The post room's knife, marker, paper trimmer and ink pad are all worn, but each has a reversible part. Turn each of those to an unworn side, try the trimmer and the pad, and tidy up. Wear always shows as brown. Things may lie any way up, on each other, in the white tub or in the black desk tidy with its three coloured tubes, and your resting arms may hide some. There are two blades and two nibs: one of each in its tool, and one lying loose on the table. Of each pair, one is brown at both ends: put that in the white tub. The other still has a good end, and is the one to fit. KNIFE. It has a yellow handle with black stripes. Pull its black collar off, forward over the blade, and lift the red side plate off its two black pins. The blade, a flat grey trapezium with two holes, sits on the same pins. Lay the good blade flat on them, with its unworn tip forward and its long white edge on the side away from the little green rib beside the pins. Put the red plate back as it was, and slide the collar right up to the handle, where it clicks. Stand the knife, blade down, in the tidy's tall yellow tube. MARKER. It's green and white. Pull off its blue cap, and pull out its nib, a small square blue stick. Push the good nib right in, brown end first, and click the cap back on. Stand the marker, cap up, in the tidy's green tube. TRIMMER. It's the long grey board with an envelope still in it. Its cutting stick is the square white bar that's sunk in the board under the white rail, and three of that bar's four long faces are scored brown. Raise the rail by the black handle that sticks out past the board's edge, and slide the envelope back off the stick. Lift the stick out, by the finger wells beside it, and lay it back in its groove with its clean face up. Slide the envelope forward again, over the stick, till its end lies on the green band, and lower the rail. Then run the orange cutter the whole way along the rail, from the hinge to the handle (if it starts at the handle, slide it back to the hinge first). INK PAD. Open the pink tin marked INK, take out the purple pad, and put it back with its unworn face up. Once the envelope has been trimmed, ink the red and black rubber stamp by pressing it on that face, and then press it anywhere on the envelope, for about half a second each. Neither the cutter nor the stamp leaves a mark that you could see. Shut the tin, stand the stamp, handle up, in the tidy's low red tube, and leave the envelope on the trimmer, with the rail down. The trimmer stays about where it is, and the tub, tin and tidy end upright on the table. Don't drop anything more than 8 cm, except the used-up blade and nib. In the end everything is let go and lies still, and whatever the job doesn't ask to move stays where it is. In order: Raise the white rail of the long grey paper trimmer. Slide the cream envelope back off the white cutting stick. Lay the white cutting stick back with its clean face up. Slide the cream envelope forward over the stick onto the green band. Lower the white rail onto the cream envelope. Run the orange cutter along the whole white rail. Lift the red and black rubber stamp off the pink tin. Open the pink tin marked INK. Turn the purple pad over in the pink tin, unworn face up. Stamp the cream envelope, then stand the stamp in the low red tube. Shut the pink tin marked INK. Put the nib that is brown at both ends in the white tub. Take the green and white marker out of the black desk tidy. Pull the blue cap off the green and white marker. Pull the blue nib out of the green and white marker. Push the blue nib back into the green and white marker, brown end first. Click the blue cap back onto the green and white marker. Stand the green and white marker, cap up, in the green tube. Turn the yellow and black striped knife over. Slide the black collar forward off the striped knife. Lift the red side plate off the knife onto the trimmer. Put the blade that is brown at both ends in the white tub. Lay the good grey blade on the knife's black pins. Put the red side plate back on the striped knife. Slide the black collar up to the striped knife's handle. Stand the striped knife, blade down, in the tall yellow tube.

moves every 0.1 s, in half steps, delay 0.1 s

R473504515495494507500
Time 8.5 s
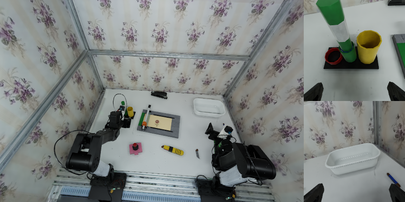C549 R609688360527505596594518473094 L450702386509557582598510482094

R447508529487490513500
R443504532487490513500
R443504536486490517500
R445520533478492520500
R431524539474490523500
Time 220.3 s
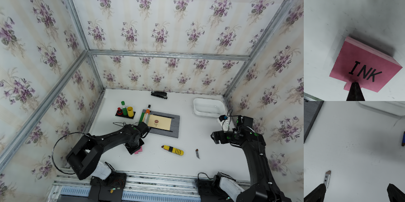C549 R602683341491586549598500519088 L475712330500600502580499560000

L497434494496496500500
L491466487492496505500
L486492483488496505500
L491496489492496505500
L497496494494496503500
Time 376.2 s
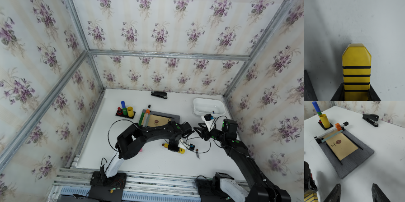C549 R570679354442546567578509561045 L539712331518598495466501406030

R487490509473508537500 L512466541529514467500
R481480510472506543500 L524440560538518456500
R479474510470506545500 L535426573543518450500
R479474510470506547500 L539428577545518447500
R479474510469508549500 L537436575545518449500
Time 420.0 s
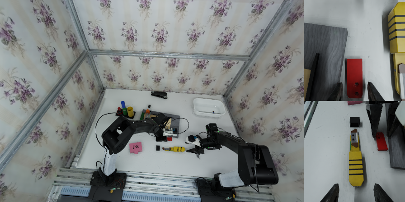C549 R557708332422562506508499600050 L527719351551586499495502400037

L498486498
L498462500
L488436501
L478410504
L485412509
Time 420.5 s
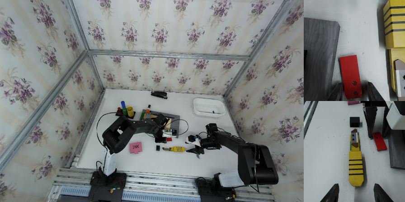C549 R557708332422562506508499600050 L526719349549587495493499400037

L493430511
L497458506
L494476501
L496476502
L499474506
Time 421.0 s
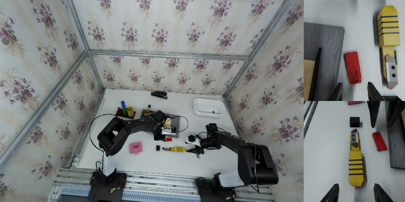C549 R557708332422562506508499600050 L524712350550587496493499400037

L501474508
L503476508
L503484506
L500494502
hold
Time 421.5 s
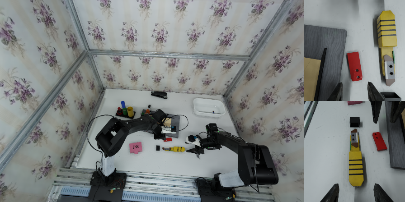C549 R557708332422562506508499600050 L524709350551586497493501400037

hold
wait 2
L496502478499500514500
L490502457500500526500
L485502443501498536500
L482502439504498538500
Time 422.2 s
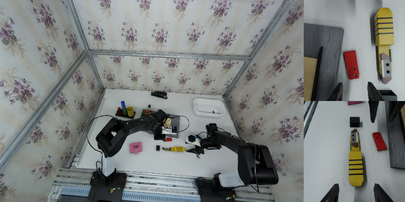C549 R557708332422562506508499600050 L524709347546589496492500400037

L478502454503494536500
L475504474505492528500
L476506482504492526495
L478504484504492524495
L482502484504494522500
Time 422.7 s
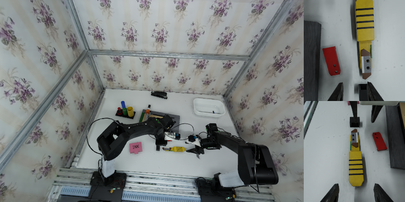C549 R557708332422562506508499600050 L522709339531595497491499400034

L486504481504496520500
L484506481504496520500
L484508481502494520500
L486506483502494518500
L487508489503494514500
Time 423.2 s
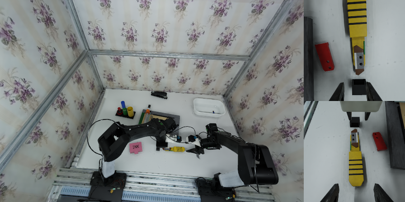C549 R557708332422562506508499600050 L522708335523597498491500400033

L487510493503496512500
L488512497503496510500
L490510497501496508500
L490510497501496508500
L492510497501498508500
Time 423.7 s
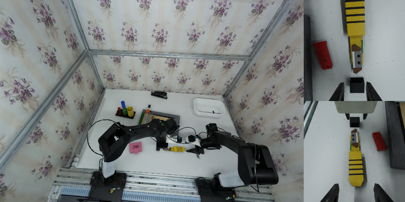C549 R557708332422562507508499600050 L521708335521598498492500400033

L492510497501498508500
L494510499
L496508500
L498508500
L500508500
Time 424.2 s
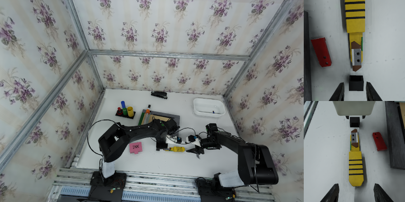C549 R557708332422562507508499600050 L520708334518598499494501400033

L500506500
hold
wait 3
L504516500500498498500
L504530498500496498500
L506542497500494498500
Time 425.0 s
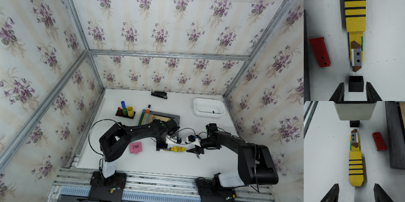C549 R557708332422562507508499600050 L520709335517599499494500400033

L501538494
L500534496
L502528498502496498500
L500528498
L498532496
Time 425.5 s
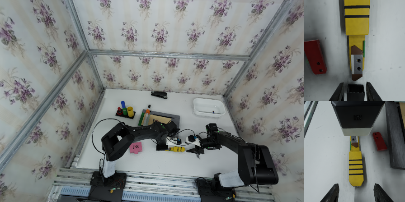C549 R557708332422562507508499600050 L521714334518598500496500400033

L498526496
L498524498
L498524498
L496526498
L494522497
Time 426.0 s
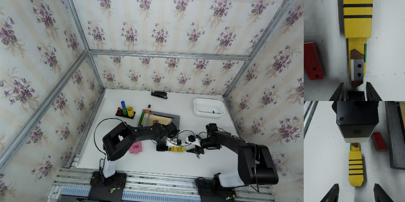C549 R557708332422562507508499600050 L521717334518598500497501400033

L494518497
L494512497
L494512497
L492512497
L491512495
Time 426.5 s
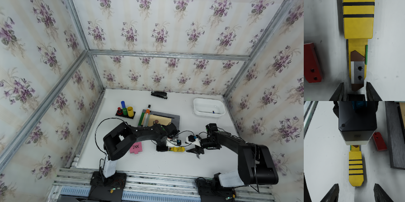C549 R557708332422562507508499600050 L521718334518598500497501400033

L494510497498498500495
L498504500500498500495
L500500500500498498495
L500500500500500500495
L500500500500500500495
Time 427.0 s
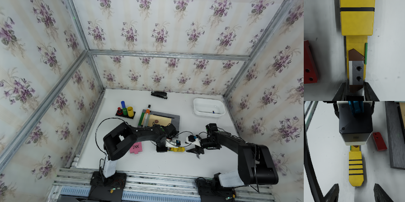C549 R557708332422562507508499600050 L521720334518598500498500400026

L500498500500500500495
L500498500500500500495
L500498500500500500495
L500498500500500500495
L500498500500500500495
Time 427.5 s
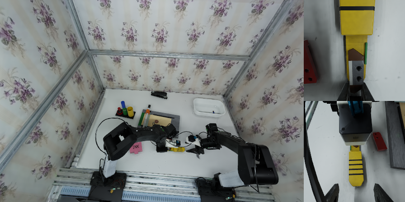C549 R557708332422562507508499600050 L521720334518598500498500400018

L500498500500500500495
L500498500500500500495
L500498500500500500508
hold
hold
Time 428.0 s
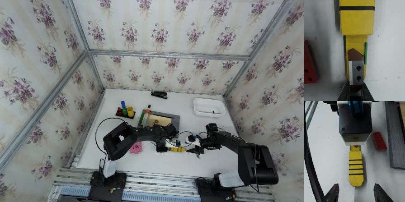C549 R557708332422562507508499600050 L521720334518598500498500400018

hold
L500490500
L500484500
L500476500
L502468502
L504454502
L506442503
L506448503
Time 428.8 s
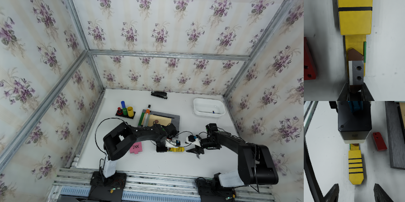C549 R557708332422562507508499600050 L520718333516599499498499400018

L506458503503500494500
L504472502
L504478502
L506478503
L506478503
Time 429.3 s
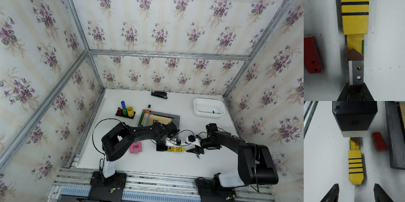C549 R557708332422562507508499600050 L520715333516599499498499400018

L507480505
L507486505
L506492503
hold
hold
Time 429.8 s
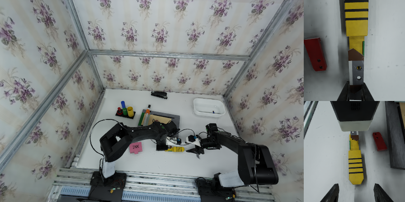C549 R557708332422562507508499600050 L520712334518598500498501400018

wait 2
R501490510486508503500 L510490519507504489500
R502480520474518506500 L522478538516508476500
R501472528463526510500 L531466553523512464500
R501468532455530514500 L534460563526514457500
R501468528451532517500 L536464565528516457500
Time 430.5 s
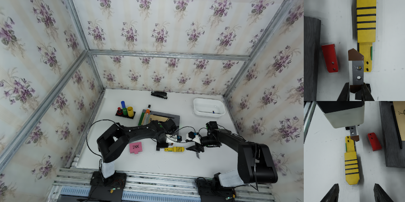C549 R557705335422562507515508599050 L523708339528596507496508400018

R498468526447532517500 L540468564528518455500
R498466526447534517500 L544468562530518455500
R496466526447534517500 L544462564532520453500
R498466526447534517483 L548456564531520451500
R499466528448534519483 L550450566533520451500
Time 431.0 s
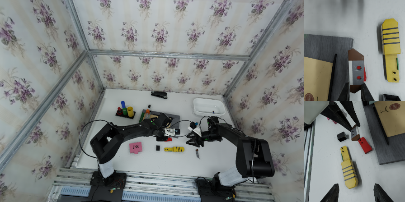C549 R557699341419558506532535588046 L528702350551584518494525403018

R499466530448534519490 L550448566535520450500
R499466530448534519500 L548446564535520450500
R499464530448534519500 L546450562535522450500
R499464532449534517500 L546454562535522450500
R499464532449534517500 L546462560533522451500
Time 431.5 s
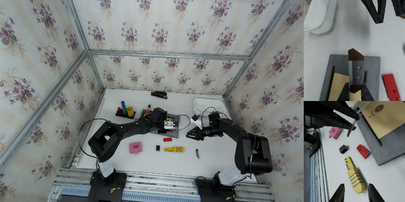C549 R557693347416553508544560567033 L535692363573562527496544410018

R499466534449534517500 L544468556532520453500
R499468536450534519500 L541466554532520453500
R501468536450534519500 L539460555534520453500
R502466538450534519500 L538456557536520452500
R502464538450534519500 L540446558539520450500
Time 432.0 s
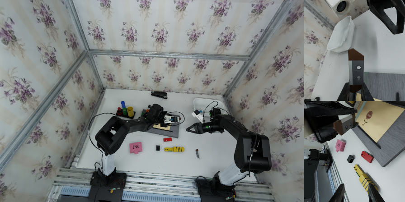C549 R557687353414550511550578538033 L541687374589537528502557418018

R502466538450534519500 L540436558541518448500
R502466538451534517500 L538432557539518448500
R502468540451534517500 L524448536530514461500
R502466544453534516500 L510464517520510474500
R502466544453532516500 L500480502513506485500
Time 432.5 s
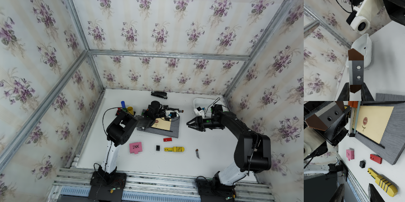C549 R558681358413547515547588503033 L548679385597509524511570429018

R502466546455532516500 L500492500507504489500
R503468548455532516500 L500500502505502493500
R502468546455534516500 L498504504504502496500
R505468548455534516500 L498508504
R503466548457534516500 L498510504
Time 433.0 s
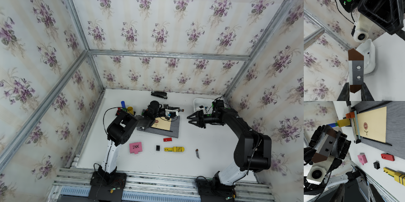C549 R558675364413545520538587469033 L548676385598504522513572432018

R502474540471524513500 L498506504
R502478538473522511500
R503480536475520510500
R503478536477520508500
R503486532484514505500
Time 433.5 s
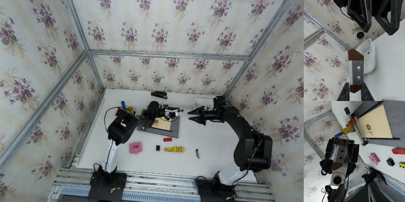C549 R558670368413544524525580445033 L548677385598503522513572432018

R503488530486512505500
R503490530488512503500
R503488532486514503500
R503488532486514503500
R505490532488514503500
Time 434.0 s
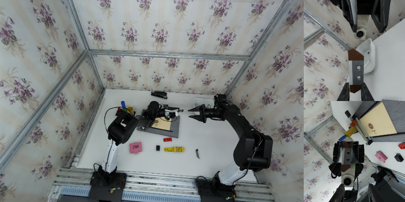C549 R559668371413543525517573434033 L548677385598503522513572432018

R505496530494510501500
R504500526498506498500
R504500524
R504502522506502495500
R504504520506502495500
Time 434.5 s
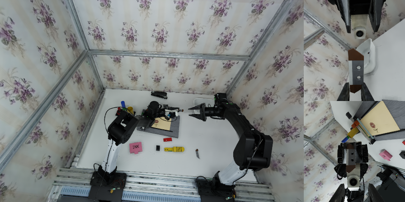C549 R559666372413542526513570429033 L548677385598503522513572432018

R504504520506502495500
R504502518504502496500
R501500512
R501500506
hold
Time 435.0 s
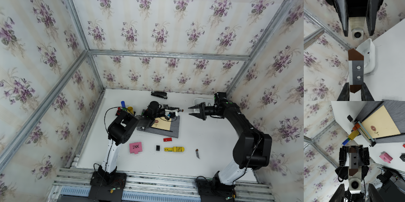C549 R559667375414544528513570430033 L548677385598503522513572432018

hold
hold
hold
R482504504500496504500
R471508507501494506500
R467510509501494508500
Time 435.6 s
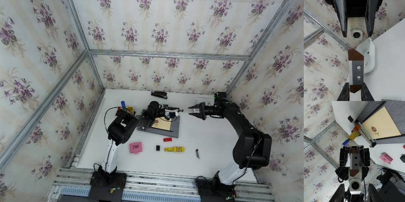C549 R558667375415544528514571431033 L548678385598503522513572432018

R471510507499496508500
R476510504499496510500
R478510502497496510500
R478510500497496510500
R484508498497496508500
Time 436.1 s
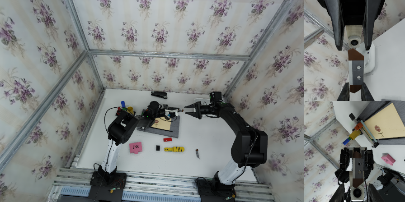C549 R554668378413542527513572432033 L548678385598503522513572432018

R484508496497496508500
R482508496497496506500
R482510496497496506500
R485510493495496507500
R491510495494498505500
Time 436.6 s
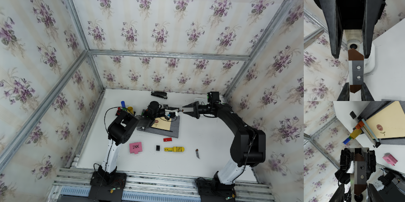C549 R551669379412540526513572432033 L548678385598503522513572432018

R495510492494498505500
R495508492496498504500
R495508492496498504500
R495508490496498504500
R497506490496496504495
